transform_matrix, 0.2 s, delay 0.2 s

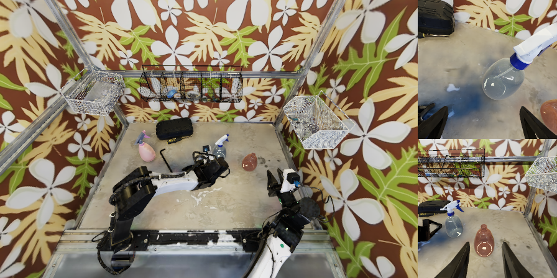R 227 -335 227, 99 13 -5, 14 -99 0, 42. L 364 -75 106, 86 -9 -51, 3 -97 23, 93. Camera -48 -54 797, 62 -1 -78, 0 -100 1
right matrix: 0.050 0.135 0.990 0.227 0.004 -0.991 0.135 -0.335 0.999 -0.003 -0.050 0.227; gripper: 0.042
left matrix: 0.514 0.033 0.857 0.364 0.214 -0.973 -0.091 -0.075 0.830 0.230 -0.507 0.106; gripper: 0.093

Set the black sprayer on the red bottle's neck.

right matrix: 0.060 0.171 0.984 0.226 -0.002 -0.985 0.171 -0.330 0.998 -0.012 -0.058 0.219
left matrix: 0.733 0.276 0.621 0.355 0.350 -0.937 0.003 -0.033 0.583 0.215 -0.784 0.097; gripper: 0.094
